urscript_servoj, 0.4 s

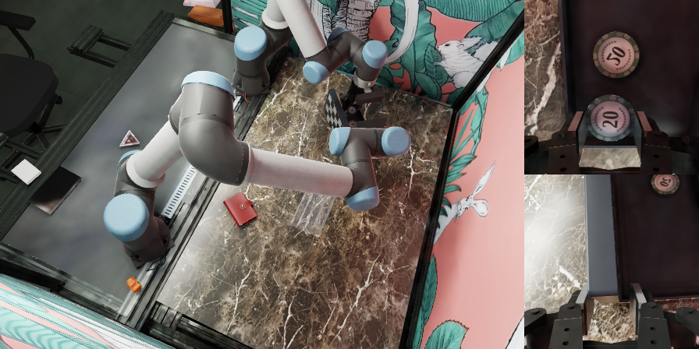R joints -211 -53 76 -108 -63 -99, 490 176 114, -30 35 -89, 80 59 -4, 28. L joints -137 -85 132 -134 -88 34, 418 399 51, -4 4 -100, -77 -64 0, 36. Camera 488 -523 1135, -20 42 -89, 90 44 0
servoj([-3.6767, -0.9196, 1.3339, -1.8778, -1.0960, -1.7241]) # right
rq_move(171) # right
servoj([-2.3983, -1.4764, 2.3006, -2.3472, -1.5346, 0.5954]) # left
rq_move(147) # left

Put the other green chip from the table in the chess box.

rq_move(170) # right
servoj([-2.4100, -1.4299, 2.3403, -2.4274, -1.5360, 0.5822]) # left
rq_move(179) # left
